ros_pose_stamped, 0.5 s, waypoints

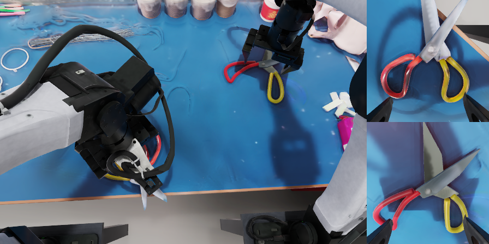R 412 -248 45, -2 -1 -100, -42 -91 2, 92. L 194 99 56, 0 0 -100, -60 80 0, 92. Camera 58 0 543, 37 -5 -93, -6 -100 3
right_pose: {position: {x: 0.4116, y: -0.2481, z: 0.0447}, orientation: {x: 0.976, y: -0.216, z: -0.010, w: 0.008}}
right_gripper: {position: 0.0918}
left_pose: {position: {x: 0.1940, y: 0.0991, z: 0.0557}, orientation: {x: -0.318, y: 0.948, z: 0.002, w: 0.001}}
left_gripper: {position: 0.0918}

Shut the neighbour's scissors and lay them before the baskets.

right_pose: {position: {x: 0.4126, y: -0.2433, z: 0.0405}, orientation: {x: 0.975, y: -0.221, z: -0.003, w: 0.002}}
left_pose: {position: {x: 0.1935, y: 0.0994, z: 0.0404}, orientation: {x: -0.236, y: 0.972, z: 0.001, w: 0.002}}
